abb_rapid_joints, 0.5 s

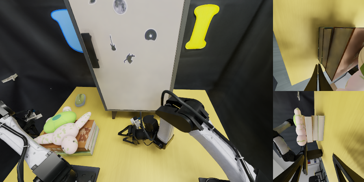R joints 51 149 59 70 -41 76, 225 146 84, -6 97 -25, 4 -25 -97, 69. L joints 64 144 110 -78 12 60, 194 643 105, 1 -40 -91, 11 -91 40, 0. Camera -82 -2 702, 74 12 -66, 10 -99 -6
T_ROB_R: MoveAbsJ [51.0,148.9,58.8,70.3,-40.9,75.8], vmax, fine, tool0;
T_ROB_R: g_MoveTo 69.4;
T_ROB_L: MoveAbsJ [64.5,144.0,110.5,-78.4,11.6,60.2], vmax, fine, tool0;
T_ROB_L: g_MoveTo 0.0;

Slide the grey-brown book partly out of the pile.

T_ROB_R: MoveAbsJ [52.6,156.4,67.7,74.4,-42.5,80.9], vmax, fine, tool0;
T_ROB_R: g_MoveTo 68.4;
T_ROB_L: MoveAbsJ [65.4,148.8,111.9,-77.9,14.1,61.9], vmax, fine, tool0;
